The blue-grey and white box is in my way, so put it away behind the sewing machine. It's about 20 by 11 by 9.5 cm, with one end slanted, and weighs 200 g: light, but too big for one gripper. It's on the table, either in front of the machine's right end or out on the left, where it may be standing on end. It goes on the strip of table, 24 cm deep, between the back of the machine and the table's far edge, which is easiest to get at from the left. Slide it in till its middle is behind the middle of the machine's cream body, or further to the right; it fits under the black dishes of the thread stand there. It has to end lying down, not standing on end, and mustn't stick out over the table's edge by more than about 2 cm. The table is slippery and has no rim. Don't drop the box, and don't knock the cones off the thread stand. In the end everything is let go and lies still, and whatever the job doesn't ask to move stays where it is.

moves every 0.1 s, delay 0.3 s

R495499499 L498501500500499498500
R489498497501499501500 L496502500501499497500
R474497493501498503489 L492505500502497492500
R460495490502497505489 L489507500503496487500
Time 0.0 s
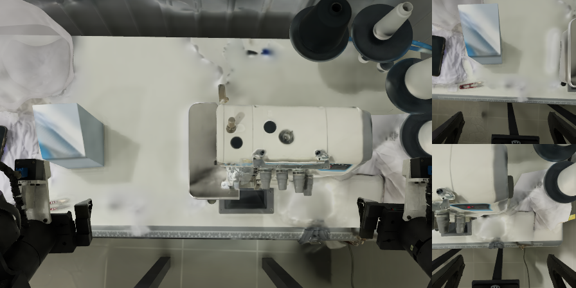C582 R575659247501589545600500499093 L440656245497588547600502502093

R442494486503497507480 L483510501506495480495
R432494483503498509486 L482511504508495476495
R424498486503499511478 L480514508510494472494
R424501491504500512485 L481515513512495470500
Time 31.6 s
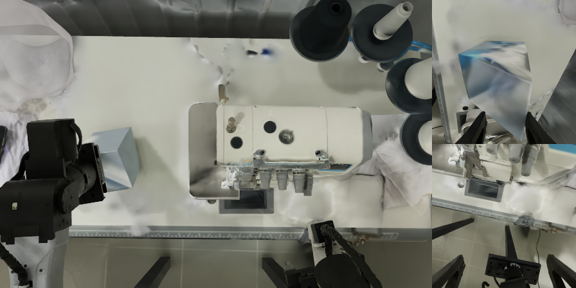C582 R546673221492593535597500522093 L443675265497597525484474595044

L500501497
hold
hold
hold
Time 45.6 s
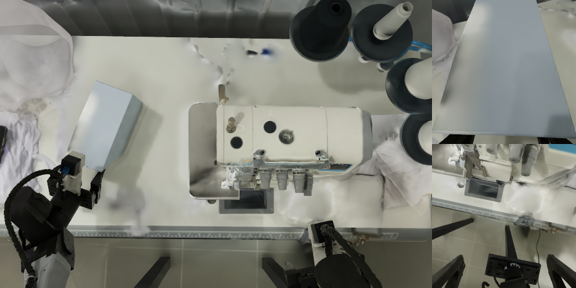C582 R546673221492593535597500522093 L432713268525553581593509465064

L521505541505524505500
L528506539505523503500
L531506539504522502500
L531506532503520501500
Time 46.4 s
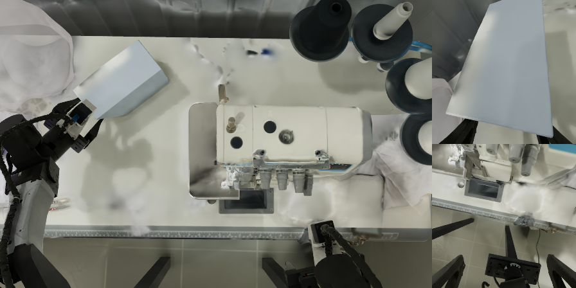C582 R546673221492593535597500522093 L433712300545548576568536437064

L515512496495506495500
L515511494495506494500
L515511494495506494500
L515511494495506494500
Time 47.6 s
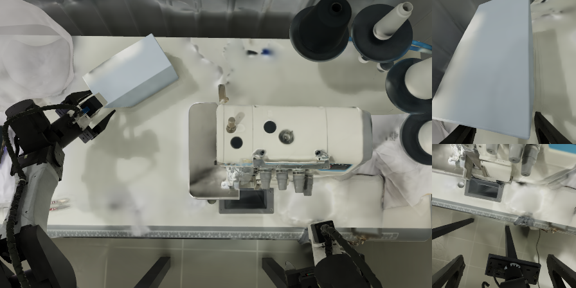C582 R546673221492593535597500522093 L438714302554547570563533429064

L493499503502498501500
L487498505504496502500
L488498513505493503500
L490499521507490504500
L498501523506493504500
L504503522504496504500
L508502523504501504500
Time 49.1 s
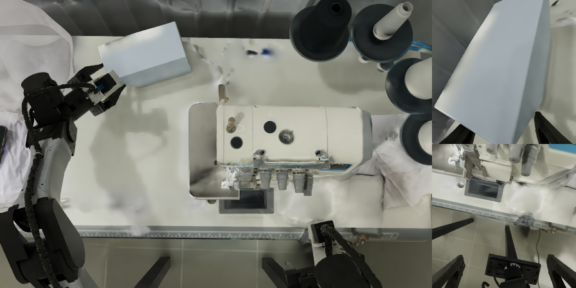C582 R546673221492593535597500522093 L445715321559540570553546428064

L541501515501518500500
L542502509500514500500
L543503506499511501500
L540503501498508500500
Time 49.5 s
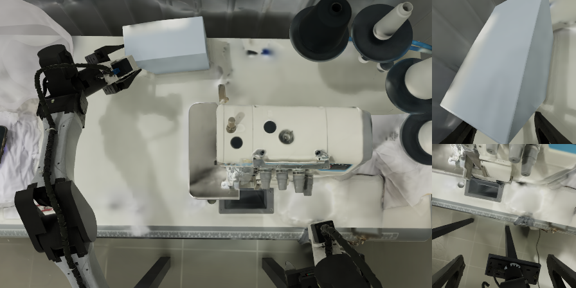C582 R546673221492593535597500522093 L456714331571538559538550422064

L536502500498506500500
L523503499498503500500
L512504500498501501500
L502505501
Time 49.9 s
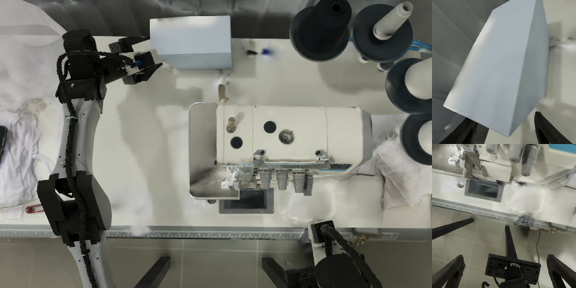C582 R546673221492593535597500522093 L470714333577538551529550418064

L498504502
L497505502
L497505502
L497505502
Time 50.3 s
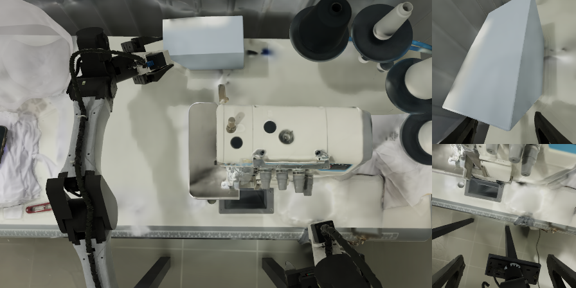C582 R546673221492593535597500522093 L474713333579538549527550418064

L497504502
L497504502
L497504502
L497504502
L497503501
L498502501
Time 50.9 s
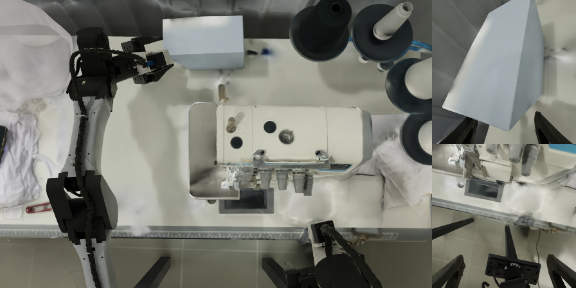C582 R546673221492593535597500522093 L474714333578539549527550417064

L498501501
hold
hold
L499500502500501497500
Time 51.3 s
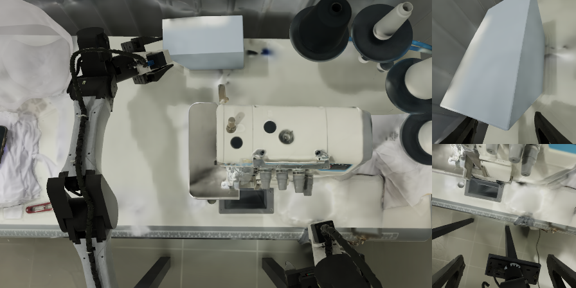C582 R546673221492593535597500522093 L474715333578540549527549417064

L499500503500502495500
L500500506501505491495
L503499506502508487495
L503497506503510485500
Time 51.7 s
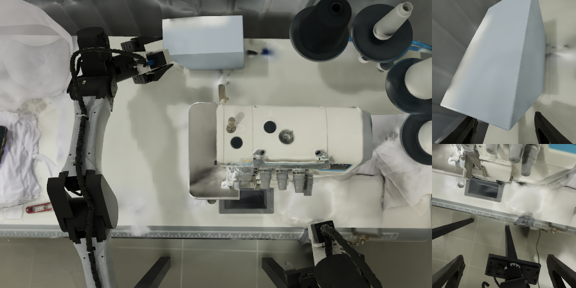C582 R546673221492593535597500522093 L474715334578539549527549417064

L503496505503511484500
L503493503503510485500
L504491501503509487500
L503491497501507491500
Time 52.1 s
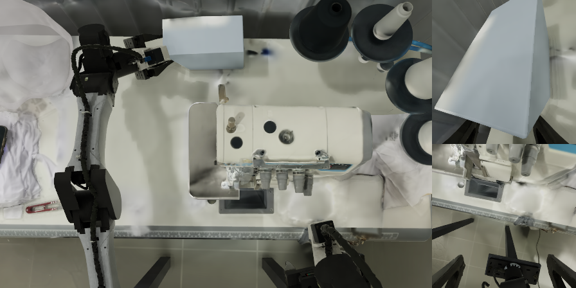C582 R546673221492593535597500522093 L474717337583531546528548417059

L501489498502505494500
L500490497502504496500
L499493496501503497500
L498496496500502497500
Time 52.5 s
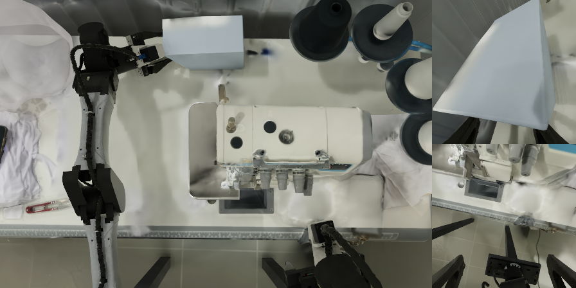C582 R546673221492593535597500522093 L475717339589521541528547416059

L499496496501502498500
L499494498
L498485501504501499500
L498482502504501500500
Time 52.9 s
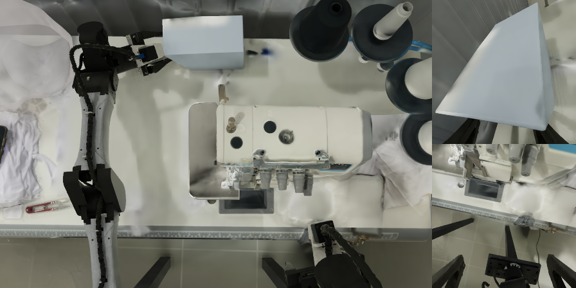C582 R546673221492593535597500522093 L475719338590520539528544415059

L499484502504500500500
L499490501
L501504499
L502501499
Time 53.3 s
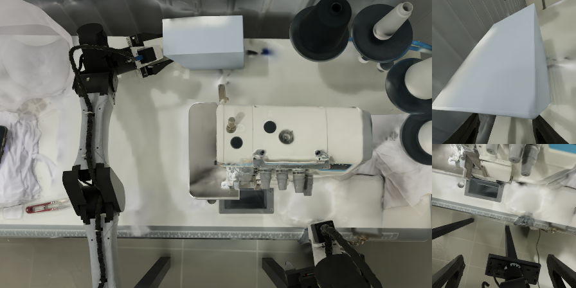C582 R546673221492593535597500522093 L475715339590518539527548416059

L501499500
hold
L501497500
L501497500
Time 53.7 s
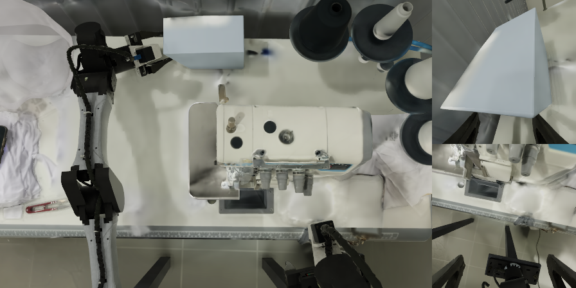C582 R546673221492593535597500522093 L475716338590518539527546416059

L501497501
L501496501
L500496501
L500497501
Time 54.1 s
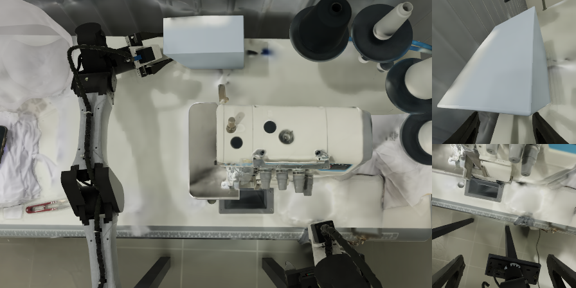C582 R546673221492593535597500522093 L475717338590518539527546415059

L503496501502500501500
L507497501503500502500
L515498501503500503500
L523500501504500504500
L532502500504500505500
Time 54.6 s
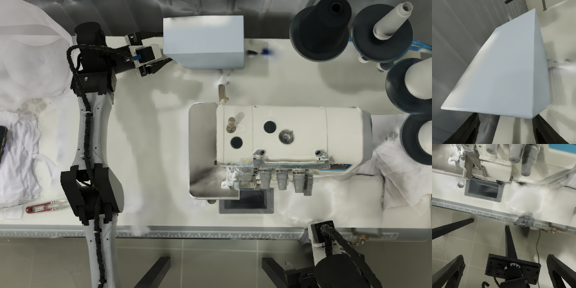C582 R546673221492593535597500522093 L475716338590518539527547416059

L538502500504501504500
L539501499505501504500
L537501500505500504500
L534501500504500504500
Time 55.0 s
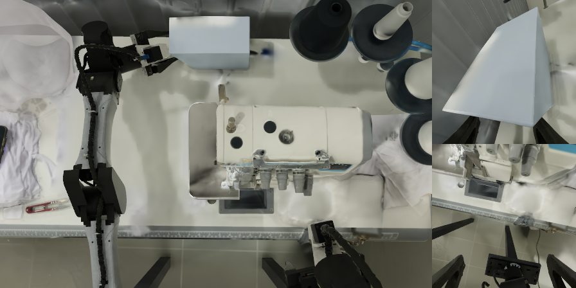C582 R546673221492593535597500522093 L481715338590520539526549416059

L533499501504499503500
L533500500503499503500
L533500499503500503500
L526499499502500502500
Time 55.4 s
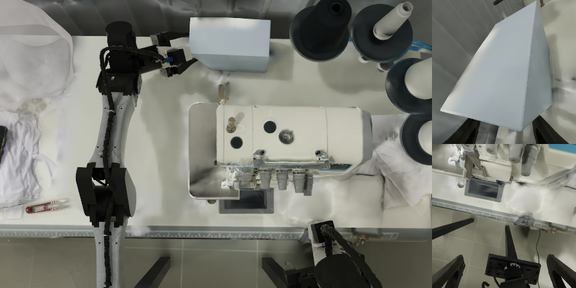C582 R546673221492593535597500522093 L493716338589523539523552418059

L520499500
L511498502
L505498503
L503497503
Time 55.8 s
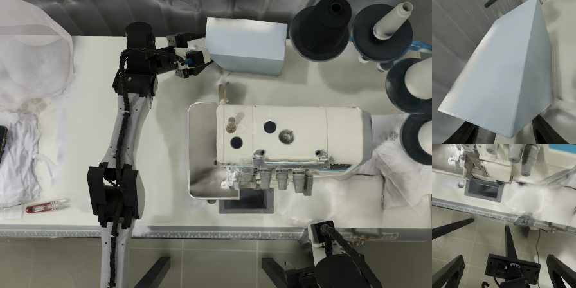C582 R546673221492593535597500522093 L501716337589524538521553418059

L503497502
L503497502
L503498502
L503498501
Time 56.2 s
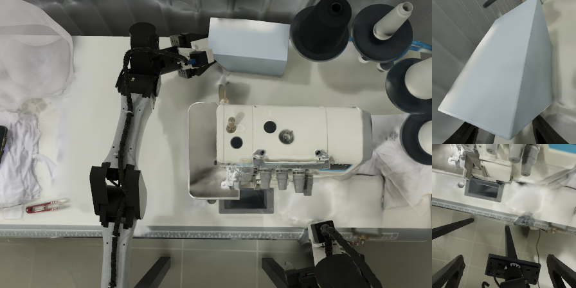C582 R546673221492593535597500522093 L502716337589525538521553418059

L502498501
hold
hold
L500502499
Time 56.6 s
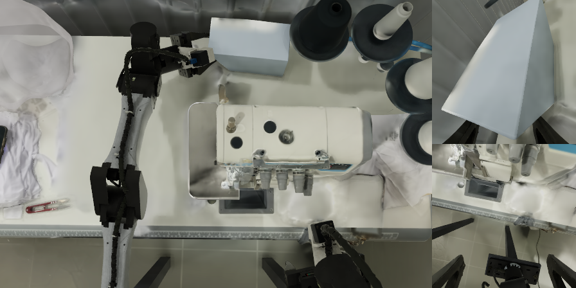C582 R546673221492593535597500522093 L502716337589524539521554419059

L500504499
L500504499
L505504498500500501500
L509504497
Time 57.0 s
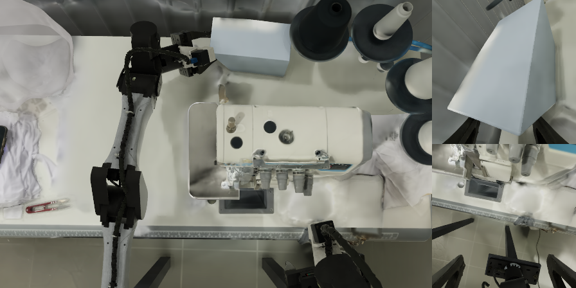C582 R546673221492593535597500522093 L503715338589524540521555419059

L519504496499500502500
L528504494
L533502493497500502500
L535501492497500502500
L533500494497499502500
L529500496497498502500
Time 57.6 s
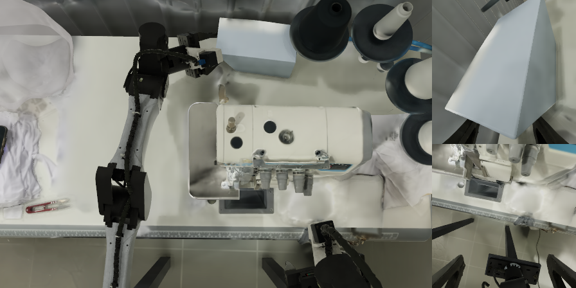C582 R546673221492593535597500522093 L508716337589525539520555419059

L519501498497498502500
L512506500497498502500
L503512501496498502500
L498517501495497502500
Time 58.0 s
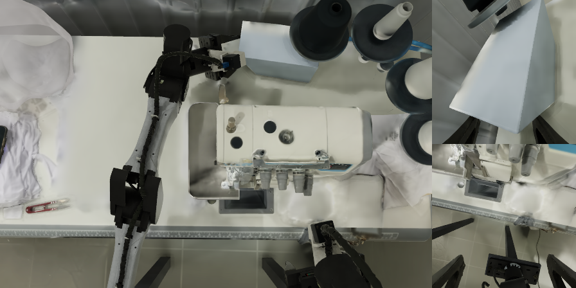C582 R546673221492593535597500522093 L522712335589526538518556419059

L496524500494498502500
L496526499493498502500
L496525499494498502500
L496525499494498502500
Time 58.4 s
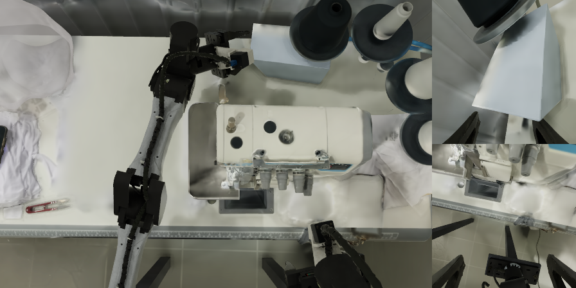C582 R546673221492593535597500522093 L523709335589525539519558421059

L496522500495498502500
L497514501497499502500
L498510501
L498509500
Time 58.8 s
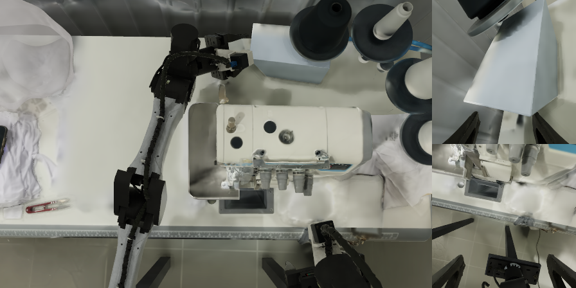C582 R546673221492593535597500522093 L523713335588527539519555419059

L498508500
L499504500
L500503500
hold
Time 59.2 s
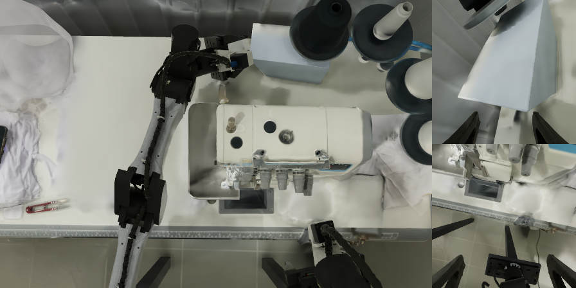C582 R546673221492593535597500522093 L523714335588529539519554418059

L500498500
L500496501
L500496501
L500496500
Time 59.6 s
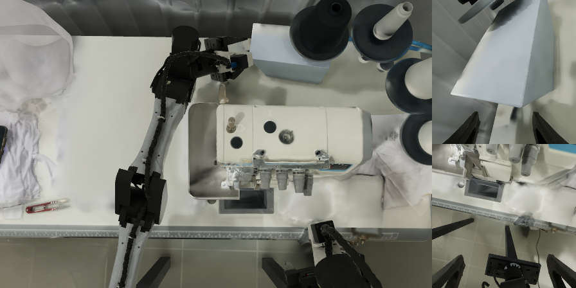C582 R546673221492593535597500522093 L523716335587530539519553417059

hold
hold
hold
hold
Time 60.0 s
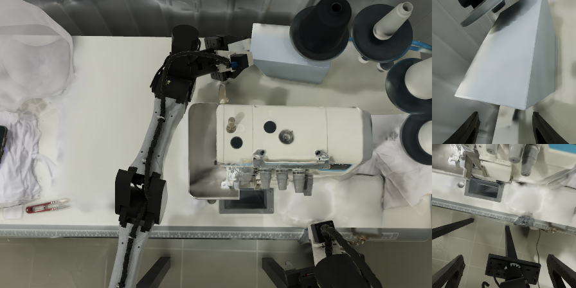C582 R546673221492593535597500522093 L523715335587529539519554418059

hold
L500495501
L500494501
L501493501
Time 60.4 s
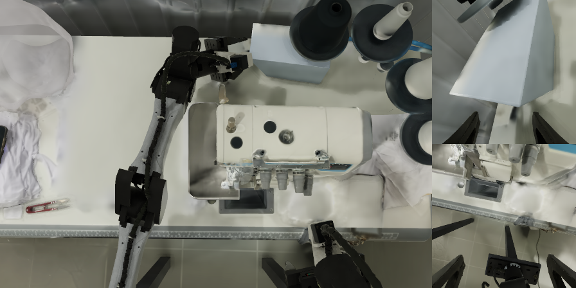C582 R546673221492593535597500522093 L523717334587530538518552417059

L501493501
L500494501
L500494501
L490493500500500500500
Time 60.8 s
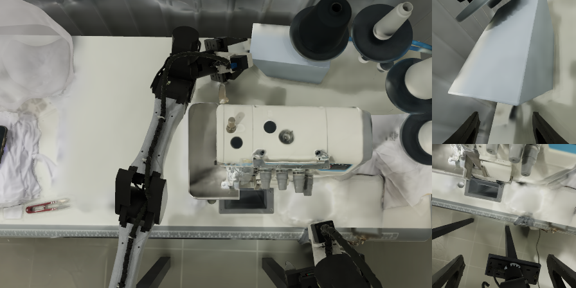C582 R546673221492593535597500522093 L523717334587530538518553417059

L481491500499499501500
L464487497497498503511
L448479496496497504511
L440467493496496505516
L440461489495496504510
L447462482494496504515
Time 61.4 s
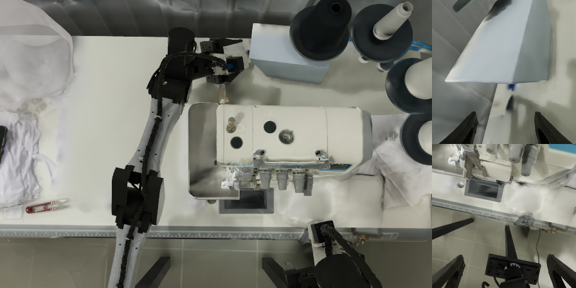C582 R546673221492593535597500522093 L518718334586533539519551416067

L453466477492497504510
L464477477492498503510
L472484480492499502505
L484495484493500501500
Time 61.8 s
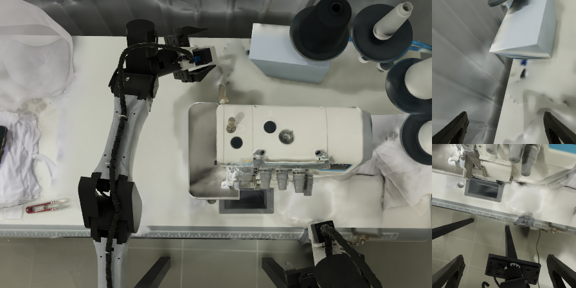C582 R546673221492593535597500522093 L498706332581538545523550416086

L494501487493501500500
L499503489494501500500
L500501490495501499500
L500499491496501499500
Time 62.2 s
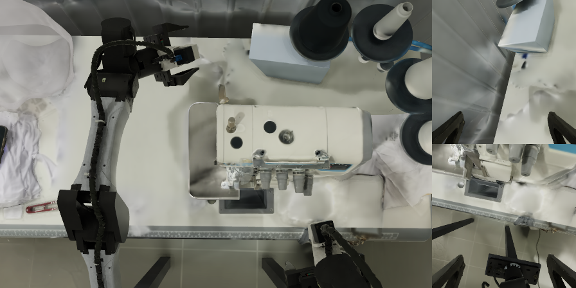C582 R546673221492593535597500522093 L489700329578542546524547415093

L500499492497501499500
L501495494
L501493496
L500494498
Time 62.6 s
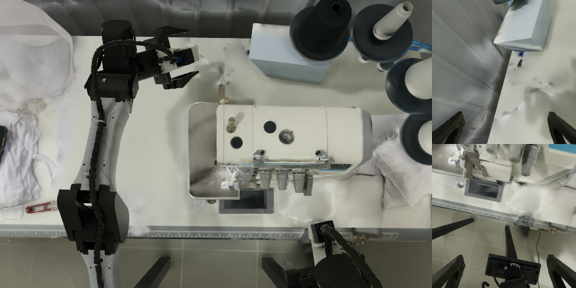C582 R546673221492593535597500522093 L489702328578544544524545414093

L500498498
hold
L499503500
hold
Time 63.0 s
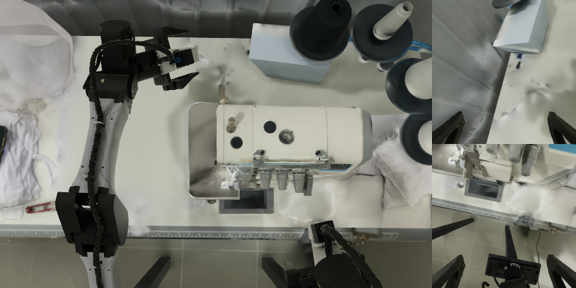C582 R546673221492593535597500522093 L489700327579543544523545414093

hold
hold
hold
hold
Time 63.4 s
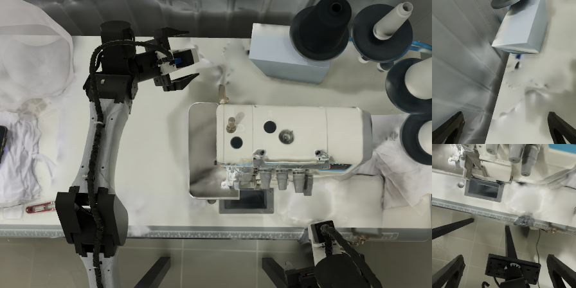C582 R546673221492593535597500522093 L490700326579543543523544413093

hold
hold
hold
hold
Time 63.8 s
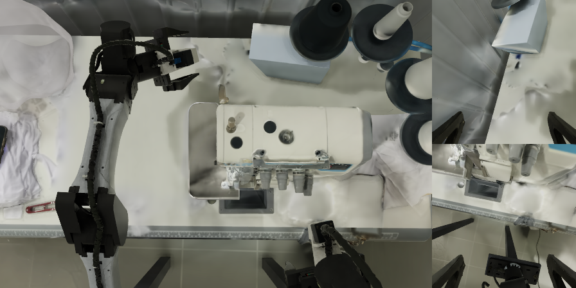C582 R546673221492593535597500522093 L489700326579543543523544413093

hold
hold
hold
hold
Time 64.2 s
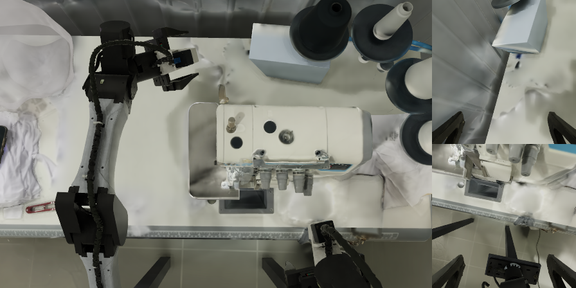C582 R546673221492593535597500522093 L489700326579543543523544413093

done
